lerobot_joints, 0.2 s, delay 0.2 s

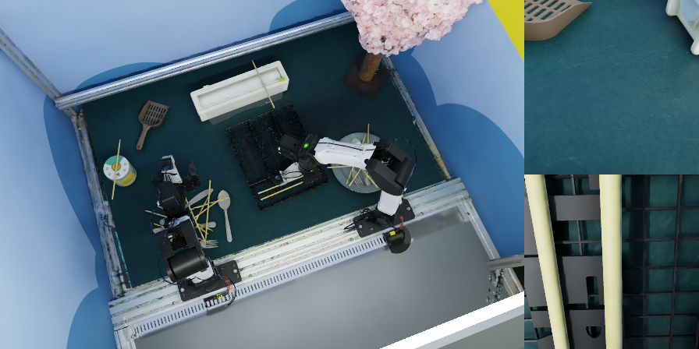R joints 42 102 63 -51 0 -51, 227 -106 23, 0 0 -100, 100 5 0, 4. L joints 5 90 20 47 16 0, 380 291 72, 90 -20 -39, -18 -98 9, 93. Camera -124 168 1364, 28 -10 -95, -33 -94 0
{"right_j1.pos": 41.6, "right_j2.pos": 102.2, "right_j3.pos": 63.0, "right_j4.pos": -51.0, "right_j5.pos": 0.5, "right_j6.pos": -51.2, "right_grip.pos": 4, "left_j1.pos": 5.1, "left_j2.pos": 90.2, "left_j3.pos": 20.0, "left_j4.pos": 46.7, "left_j5.pos": 15.8, "left_j6.pos": 0.5, "left_grip.pos": 100}

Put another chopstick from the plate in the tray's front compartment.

{"right_j1.pos": 41.8, "right_j2.pos": 102.2, "right_j3.pos": 63.0, "right_j4.pos": -50.9, "right_j5.pos": 0.5, "right_j6.pos": -51.2, "right_grip.pos": 18, "left_j1.pos": 5.1, "left_j2.pos": 90.2, "left_j3.pos": 20.0, "left_j4.pos": 46.7, "left_j5.pos": 15.8, "left_j6.pos": 0.5, "left_grip.pos": 100}
